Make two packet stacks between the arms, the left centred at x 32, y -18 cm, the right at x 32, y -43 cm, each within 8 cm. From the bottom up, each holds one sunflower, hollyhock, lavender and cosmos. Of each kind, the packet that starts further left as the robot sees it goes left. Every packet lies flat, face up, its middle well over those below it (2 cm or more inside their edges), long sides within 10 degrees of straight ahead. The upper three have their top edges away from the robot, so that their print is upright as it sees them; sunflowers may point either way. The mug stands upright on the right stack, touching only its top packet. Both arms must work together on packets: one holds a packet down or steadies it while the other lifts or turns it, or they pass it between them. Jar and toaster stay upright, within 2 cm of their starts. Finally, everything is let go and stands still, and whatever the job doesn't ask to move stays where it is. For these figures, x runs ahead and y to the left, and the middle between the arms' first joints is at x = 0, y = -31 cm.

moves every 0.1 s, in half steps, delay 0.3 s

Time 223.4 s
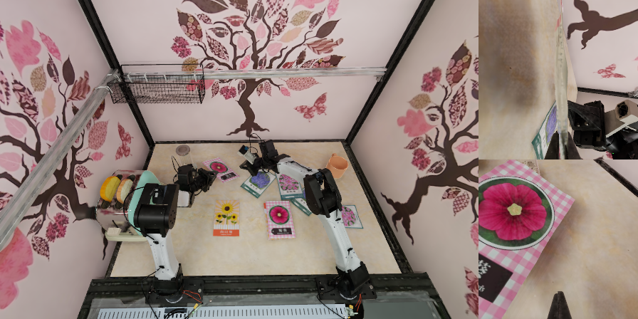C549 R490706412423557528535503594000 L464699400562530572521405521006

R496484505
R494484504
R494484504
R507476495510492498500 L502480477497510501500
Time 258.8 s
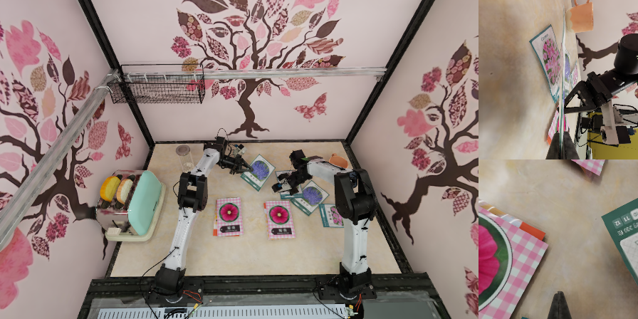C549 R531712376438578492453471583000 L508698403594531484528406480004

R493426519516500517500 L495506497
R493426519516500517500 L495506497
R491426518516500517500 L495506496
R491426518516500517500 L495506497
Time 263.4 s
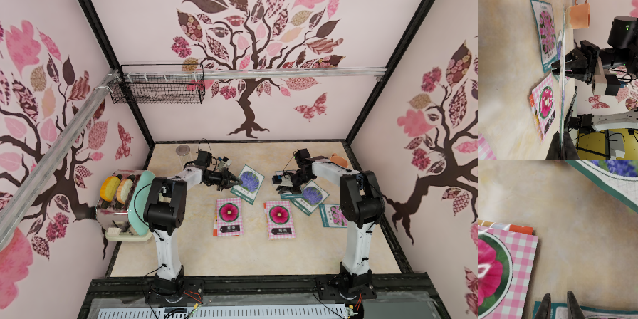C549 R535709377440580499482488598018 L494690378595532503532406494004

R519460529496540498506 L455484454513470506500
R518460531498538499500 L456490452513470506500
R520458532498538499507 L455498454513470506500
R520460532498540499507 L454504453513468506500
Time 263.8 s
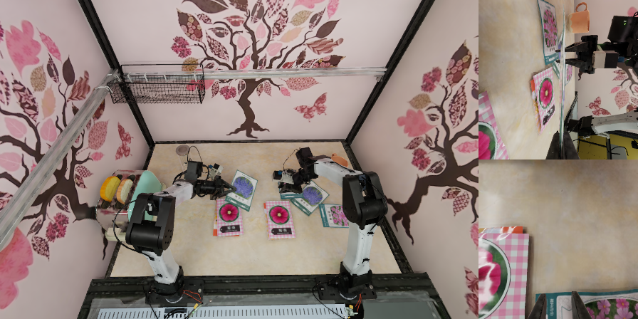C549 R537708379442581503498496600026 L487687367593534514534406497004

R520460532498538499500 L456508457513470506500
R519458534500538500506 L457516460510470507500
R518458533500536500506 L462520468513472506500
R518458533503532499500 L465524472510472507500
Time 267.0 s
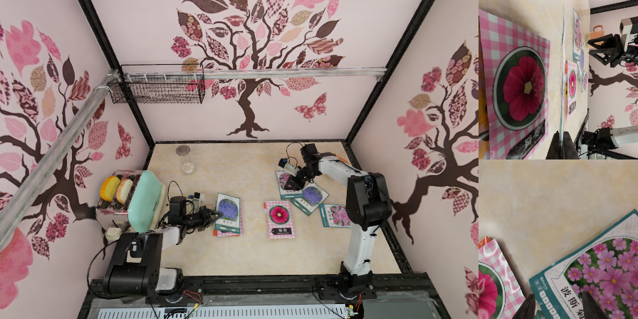C549 R544706384452587511548515586044 L473701347584536539538408504004

R499496506 L502496501
R499496506 L502494501
R499496506 L502494501
R499496506 L497502507506498501500
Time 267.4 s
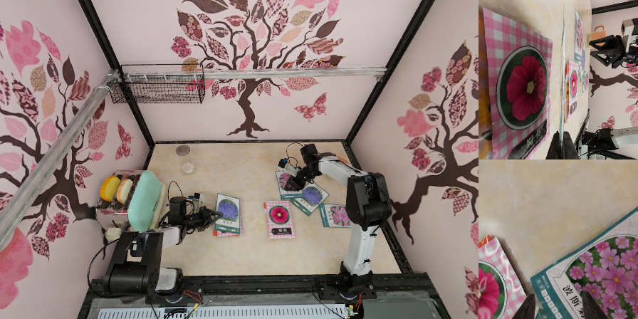C549 R544706383452587510548516586044 L473702347584537539538408504004

R499496506 L493512514508496502500
R499496506 L498510513508496502514
R499496506 L503506508508496502512
R499496506 L499506506507496519522
R499496506 L492514507506496534514
R499496506 L488518506504498546516
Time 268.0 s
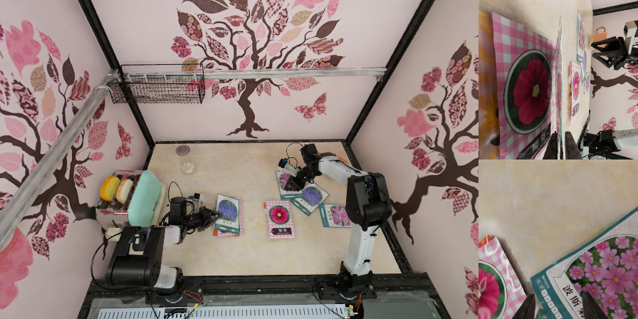C549 R544706383452587510548516586044 L472704348584537540538408504012

R499498506 L486520506505498554509
R500498504 L486520502501498558512
L484518497497498561508
L475514497496496558507
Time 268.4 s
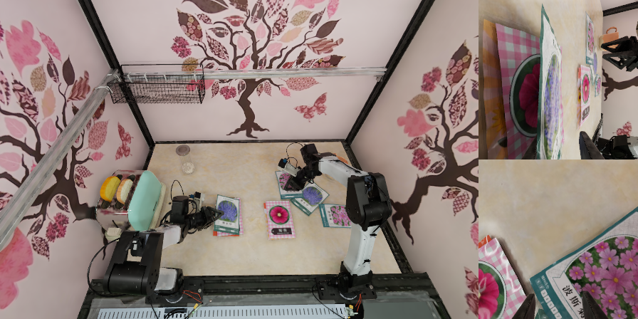C549 R544706383452587511548516586044 L472705349578546542550414502035

L466512497498496555500
L456516494499496544500
L452512495499496535500
L451498496501498525500
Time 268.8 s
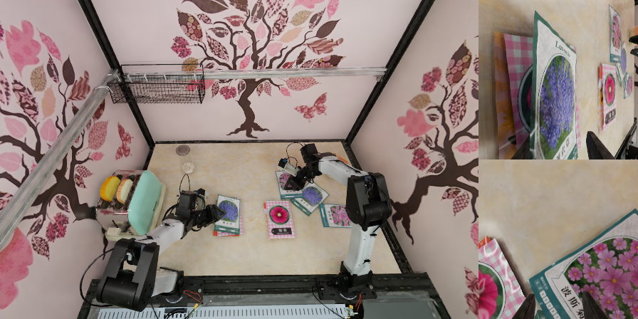C549 R544706384452587511548515586044 L472705349564564541570429501046

L453482500502498519500
L463450502504500520507
L477426502503502521507
L486440498503502517500
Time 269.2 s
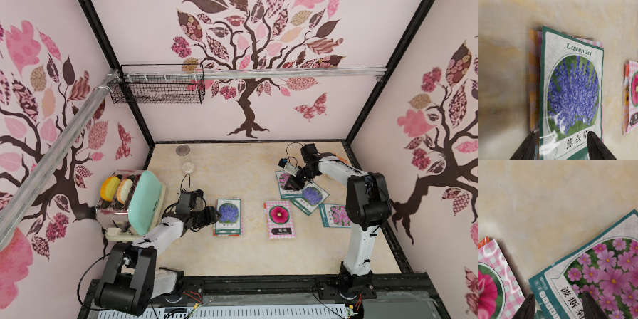C549 R544706384452587512548515586044 L466708348553574540580440504047

L488470492500502513500
L488502483495500511500
L493506488494500508500
L495502493499500506500
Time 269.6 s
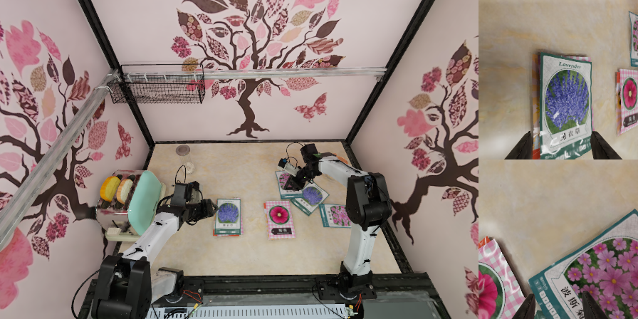C549 R544706384452587512548515586044 L463697350549576543584445502053

L496498498
L497496501
L497496501
L498496499
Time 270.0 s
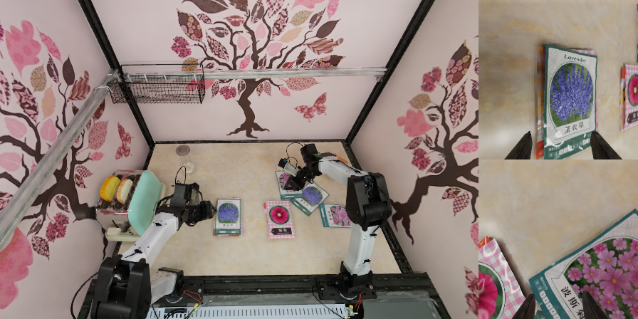C549 R544706384452587511548515586044 L462698348547578541585447503053

L498496499
L498496499
L498496499
L498496499
L497496501
L497494501
L499496502
L499494502
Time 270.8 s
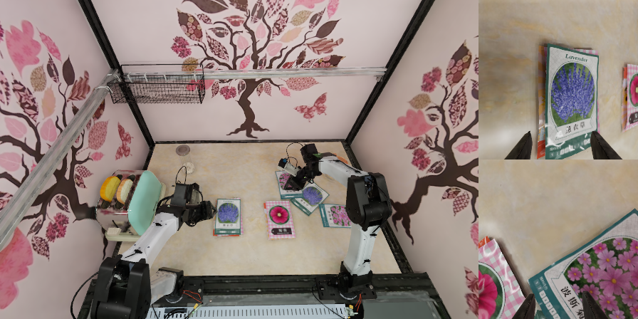C549 R544706384452587512548515586044 L462699348546579541585448503053

L499496502
R503492504498508499500 L524488518504502502494
R505486507495518497500 L550482535506504501494
R509478509493524497500 L569474551508504502494
R509478509495520497500 L546480547507498499500
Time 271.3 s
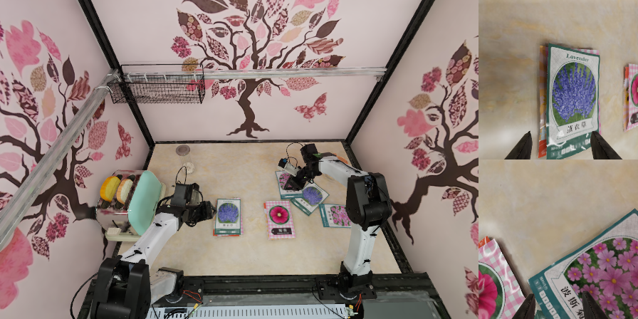C549 R544706384452587512548515586044 L462699348546579541586449503053

R511472514495522497507 L546482551509494500490
R514466518497526496507 L552486554509494500491
R516464521495530496500 L568486566509496500495
R512468517497522496500 L550486553509496500500
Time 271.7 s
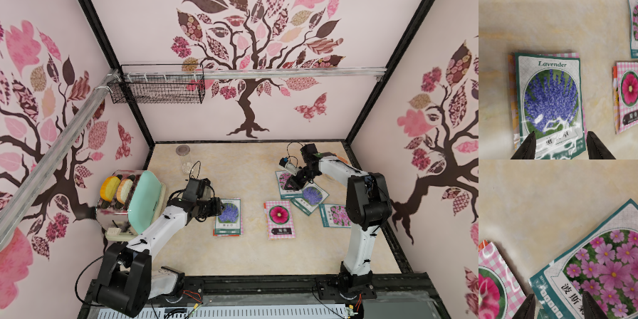C549 R545706384454588512556518581045 L471697352547579539587450496044

R514470518497524496500 L549488555510494498494
R516472519495526496500 L555490555510494498494
R519472520494530495500 L568492566509496500493
R516474519497522496500 L553492552510498498495
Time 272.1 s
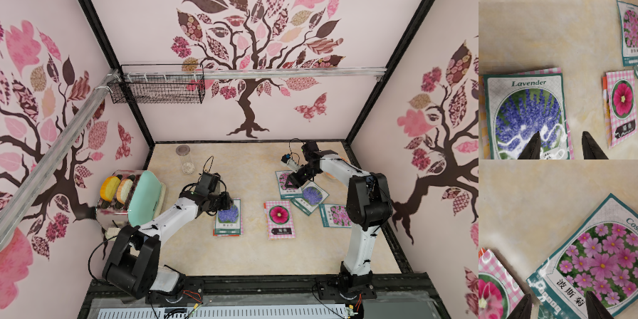C549 R547704386457589514565520573050 L481696358547579540587452493037

R516480519495524496507 L550494553510496498488
R519488516494526495507 L556496554510496498490
R521486521492528494500 L573498566509498500495
R516490519494522495500 L556500549509498500500
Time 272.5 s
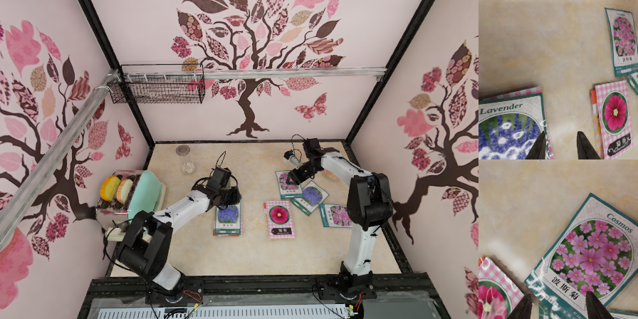C549 R549702388460590517573521565052 L490696365546578541588453490026

R517498519494524495500 L554500550509498500494
R519510516489526495500 L555504553509496500494
R521514517487530494500 L571506565509498500493
R518512518489524495500 L553508546507498499500
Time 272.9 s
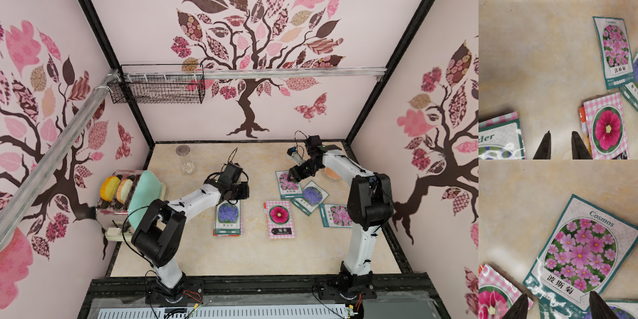C549 R551699391463591519580521556057 L499696371546578543588455487018

R516518517489524495507 L552510545507498499493
R516520517489526495507 L556510549507498499495
R519524520487528494500 L572512563509498500500
R516520517489522495500 L553514546507498499500
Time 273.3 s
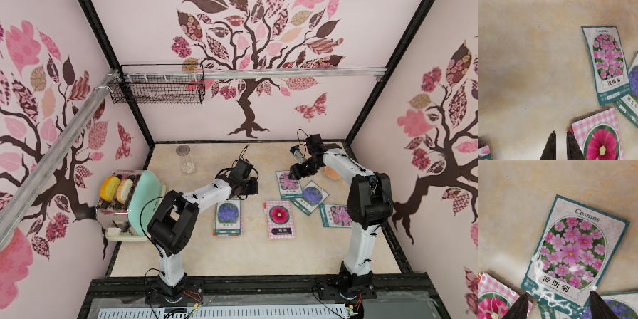C549 R553699393466592520587522545058 L509697378546577544588456484008

R516522517490524493500 L551520542506498501496
R517524515490526493500 L553520546506498501500
R518526518489530495500 L569522560508500502500
R515524516491522496500 L550524539
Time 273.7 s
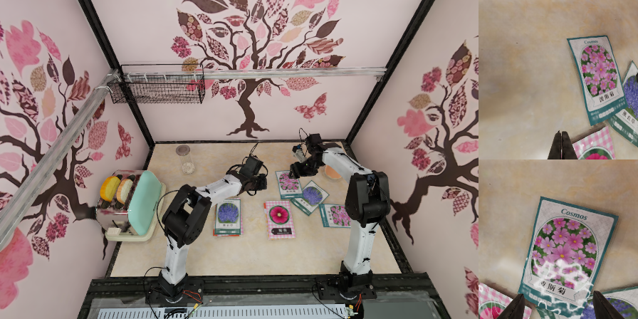C549 R555701395469593520591523534063 L518699384547576546588457481001

R515526516492524494500 L546534533
R512524517492524494500 L542538533502498505504
R512524517492524494500 L547538540505500504500
R509524518492522494500 L542542533
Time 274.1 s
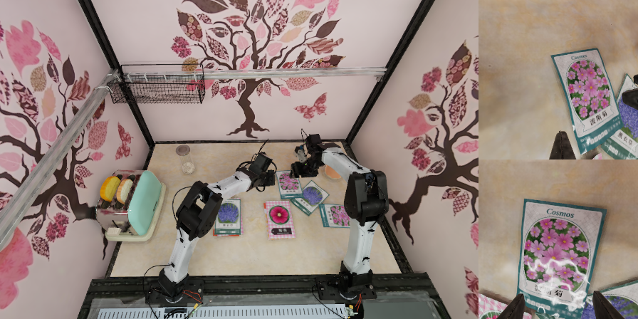C549 R557703396473594520595523522063 L528700391548574548588458478000

R509520513494516495500 L525536521
R506528512495510496500 L513536515
R505534509495506496500 L502536510
R503540508497504496500 L501540507
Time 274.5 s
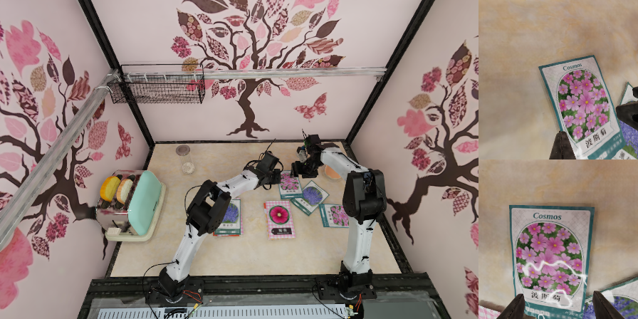C549 R558705397476595519597522512063 L535704397548573549588459476000

R503542508498502495500 L501540507
R504542506 L501540507
R504542506 L499542506
R502542505 L499548506
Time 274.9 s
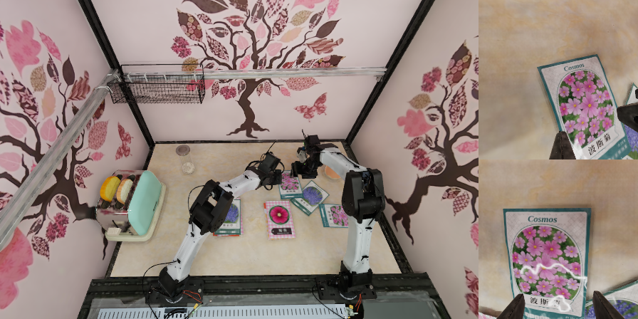C549 R558707398477595519597522509063 L536706397547574549588459476000

R503540504 L498550504
R503538504 L498548504
R503532504 L496540503
R503528504 L498534504
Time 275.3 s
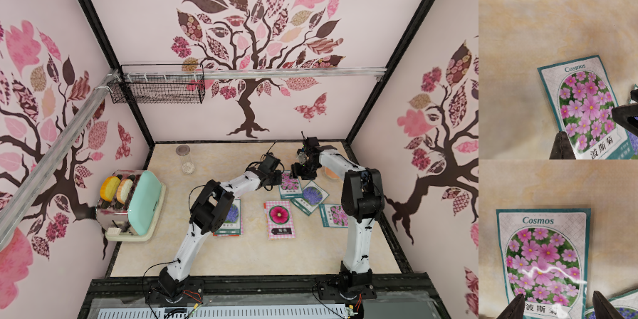C549 R558709398477595520597522509063 L537708398547573549588459476000

R503526504 L498532504
R504526502495502496500 L498532504
R504526502495502496500 L496532503
R504526502495502496500 L496532503
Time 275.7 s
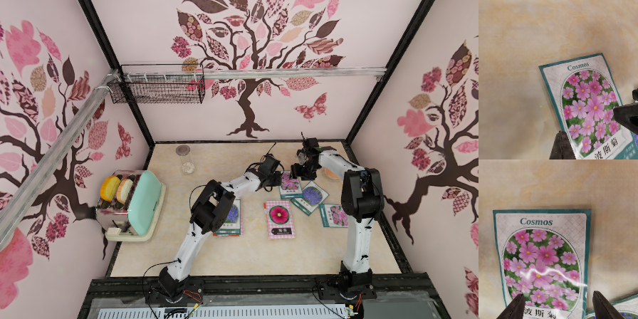C549 R558710398477595520597522509063 L537709398547573549588459476000

R504526502 L496534503
R504526502 L496534503
R501522503 L496532503
R501514503 L496534503
R500512504 L496534503
R501512503 L496534503
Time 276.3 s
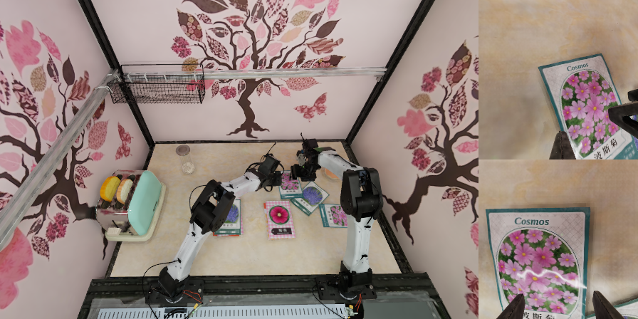C549 R559712398478596519597521508063 L537709398547573549588459476000

R501512503 L496532503
R501512503 L496534503
R501512503 L497530501
R501512503 L497524501
R501512503 L497520501
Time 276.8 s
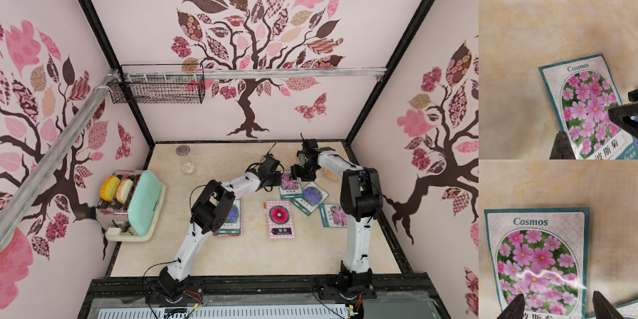C549 R559712398478596519597521508063 L537710398547573549588459476000

R499510502 L497518501
R499508502 L497518501
R499508502 L499518502
R499508502 L499518502
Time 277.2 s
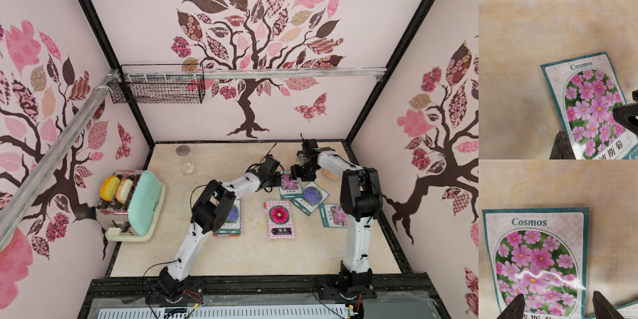C549 R559713398478596519598521508063 L536711398547573549588459476000

R499508502 L499518502
R499506502 L499518502
R499504502 L499516502
L497516501
R498498504 L498512499
R498498504 L498506499
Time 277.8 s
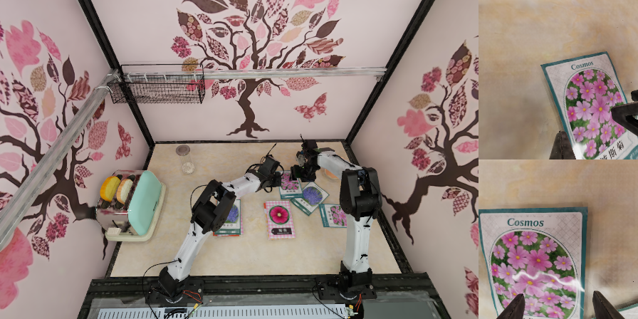C549 R559714398479596518598520507063 L536712398547573549588460477000

R498498504 L500506500
R498498504 L500506500
R498496504 L499506502
R501496503 L500506500
R501496503 L500506500
R498496504 L500506500
R498496504 L500504500
R498496504 L500506500
R501496503 L500504500
R501496503 L500504500
R502502505502496501500 L505508498
R503506508502494501500 L511512496
R501510507502494501500 L511520496
R500512504502494501500 L508522497
R500508504 L504520502
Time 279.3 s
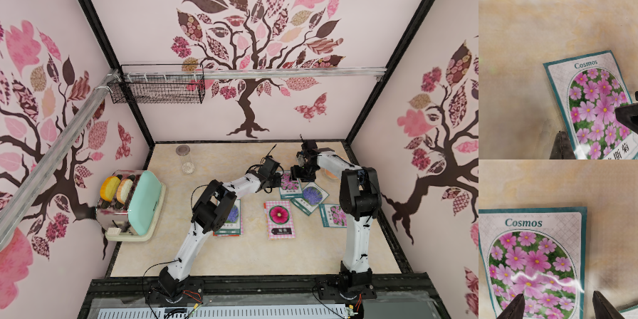C549 R559715398479596518598520507063 L536713398546574549589460477000

R500508504 L500518504
R494510504 L498516504
R487512505 L499516502
R476512504 L496518500
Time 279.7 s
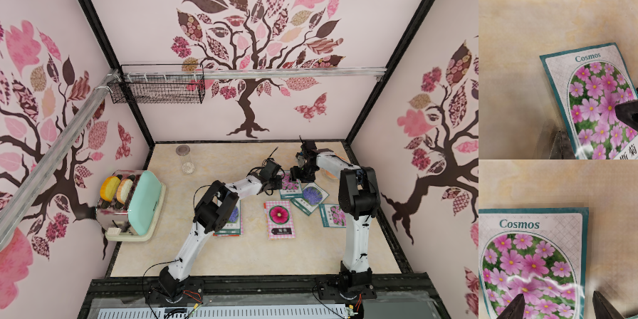C549 R559716398479596517598520508063 L538716397546574549589461476000

R469512500 L496518500
R462510495 L495518497
R459510493 L493518497
R464508492 L493520497
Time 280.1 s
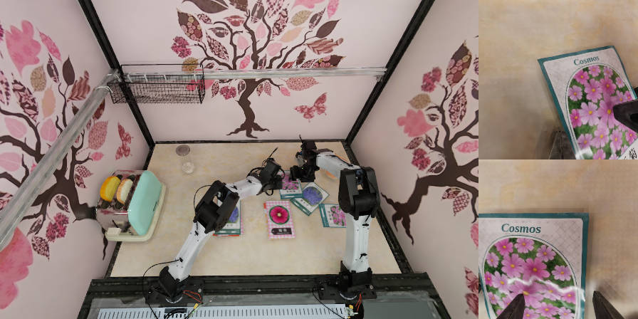C549 R559716400479596519598520508063 L538716398547573550588460475000

R469506492 L493518497
R469500490496498505500 L494520495
R469494490496496505500 L494518495
R471480491496496518500 L494520495
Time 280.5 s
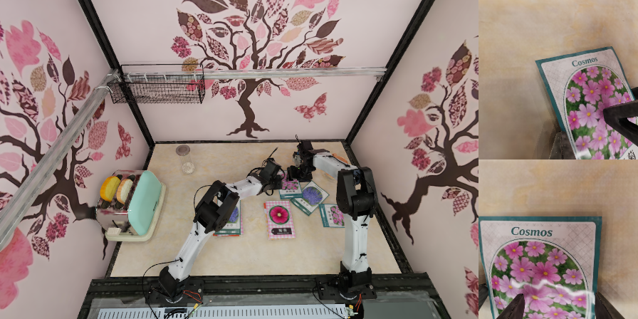C549 R556716400481596520598518508063 L538716398547572551588460475000

R474468490494494531500 L494520495
R474456490494494544494 L494518495
R473446491495492553494 L496518494
R469444492496490549495 L496518494
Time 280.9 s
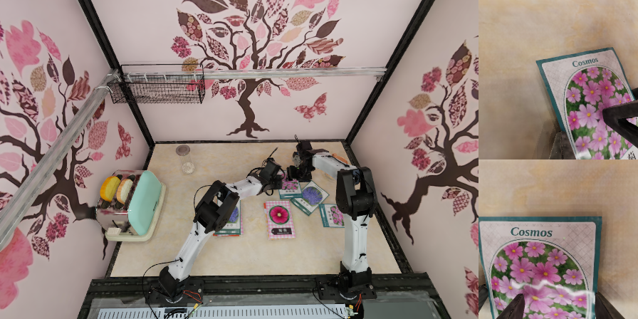C549 R556716400481596520598518507063 L538716398547572551588460476000

R466440492499490548494 L496516494
R466442492501490545495 L496516494
R466442492503490546500 L496516494
R463444493503488539500 L497514492
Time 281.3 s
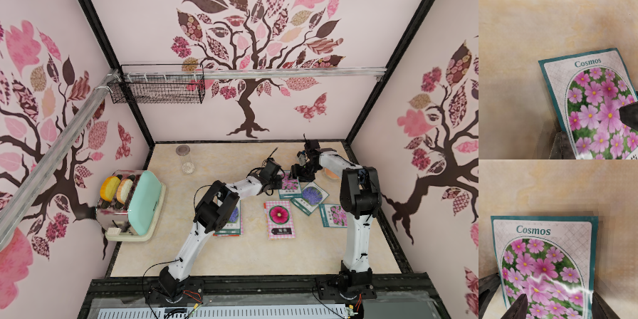C549 R557714400465592517594535504057 L538716398547572551588460476000

R464444492503488548495 L497514492
R464444492502488556495 L496512494
R464446492502488565493 L497508492
R464454492500488569495 L497506492
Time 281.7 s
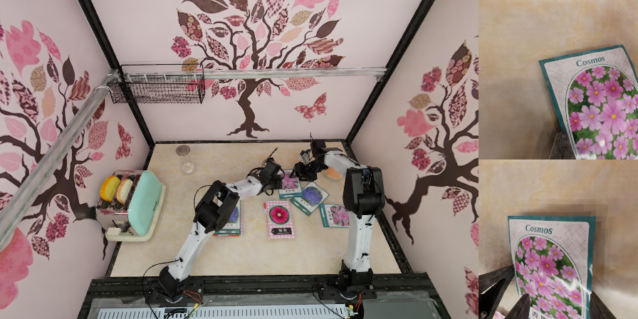C549 R557711400453587516588548502053 L538716398546572552589461476000

R469470490500490564495 L496506494
R478482491498492559500 L497506492
R485486490502494543500 L496506494
R484484492504494529500 L497506492
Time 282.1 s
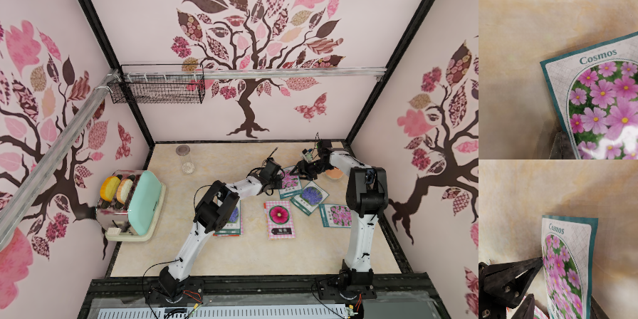C549 R554705400432572515573568504045 L538716399546572552589461476000

R485482490505492518500 L497506492
R487482494505494513500 L497506492
R490486493504494511500 L496506494
R490486493502494510500 L497506492
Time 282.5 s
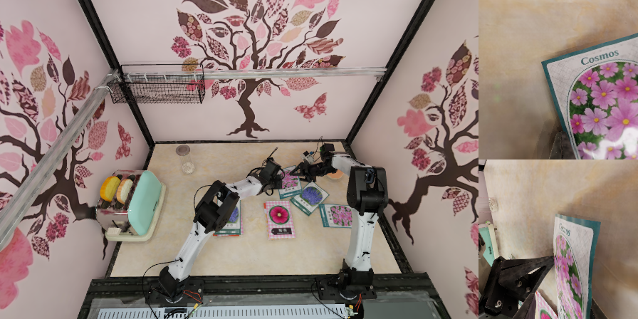C549 R553705400421560514561579503043 L538716399546572552589461476000

R492488494502496510500 L496506494
R492488494502496510500 L497506492
R492488494502496510500 L497506492
R492488494503496508500 L497506492
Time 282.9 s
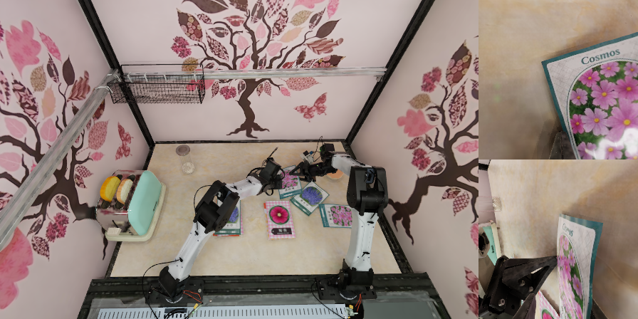C549 R553705400420558514559580504043 L538716399546572552589461476000

R492488494503496508500 L497504492
R492490494503496508500 L497506492
R492490494503496508500 L496506494
R493490492501496507500 L496504494
R493490492500496509500 L497504492
R493490492500496509500 L497504492
R493488492500498509494 L497500492
R495486491500500509494 L497496492
R495488491500500509488 L497490492
R495490491500498509488 L497484492
R499490493503498508488 L497478492
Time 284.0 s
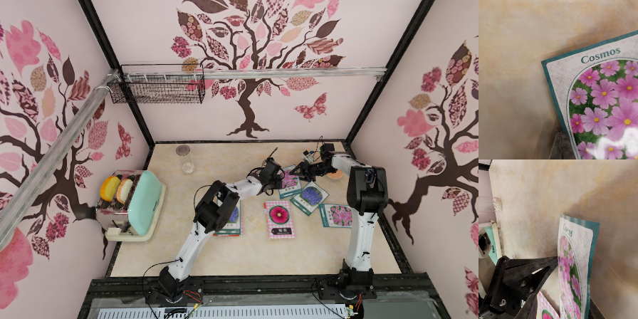C549 R552704400420558514559581504039 L538716399546572552589461476000

R503494495503498508488 L498472495
R503496495503498508488 L498466495
R503494495503498508490 L500460496
R500492491501498507492 L496450498
